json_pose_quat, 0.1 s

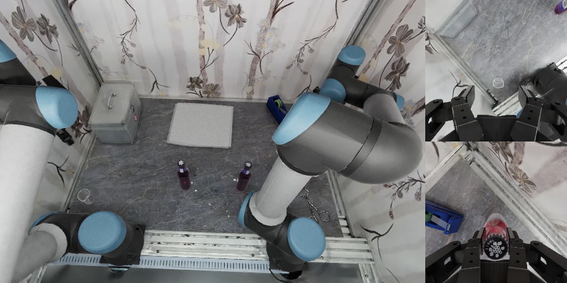R 536 -487 207, 11 -12 -99, -69 -72 1, 29. L 240 435 366, 1 0 -100, -64 -77 0, 61. Camera -141 -14 935, 55 0 -83, 3 -100 2
{"right": {"position": [0.536, -0.487, 0.207], "rotation": [0.034, 0.926, -0.369, 0.074], "gripper": 0.029}, "left": {"position": [0.240, 0.435, 0.366], "rotation": [0.000, 0.940, -0.341, 0.003], "gripper": 0.061}}

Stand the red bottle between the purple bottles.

{"right": {"position": [0.537, -0.486, 0.221], "rotation": [0.034, 0.927, -0.366, 0.076], "gripper": 0.000}, "left": {"rotation": [0.000, 0.940, -0.341, 0.002]}}
